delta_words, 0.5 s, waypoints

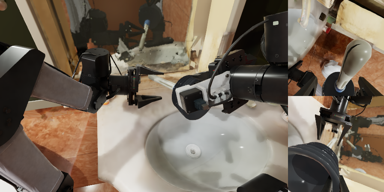R 119 267 289, -50 55 67, -26 -83 49, 10. L 41 371 373, 99 11 9, 5 -85 52, 70. Camera 543, 0 74 67, 100 0 0

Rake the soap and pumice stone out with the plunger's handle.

R near 1 tipaway 0 close 10 L right 6 up 4 away 16 tipaway 0 close 15
